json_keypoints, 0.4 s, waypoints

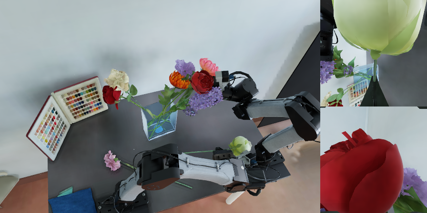R 262 -65 305, 29 93 24, 94 -32 10, 0. L 48 -97 162, 84 -22 -49, -51 -1 -86, 2. Camera -248 223 1001, 55 -16 -82, -28 -96 0
{"right": {"points": [227.3, -176.5, 275.9, 252.0, -62.1, 304.2, 271.3, -68.6, 306.2]}, "left": {"points": [-52.5, -69.8, 221.4, 42.9, -96.8, 152.9, 54.0, -96.5, 171.7]}}

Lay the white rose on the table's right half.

{"right": {"points": [227.3, -176.4, 275.5, 252.3, -62.1, 304.0, 271.2, -68.5, 305.9]}, "left": {"points": [-17.8, -35.0, 168.9, 65.1, -66.0, 87.3, 76.8, -70.7, 103.5]}}
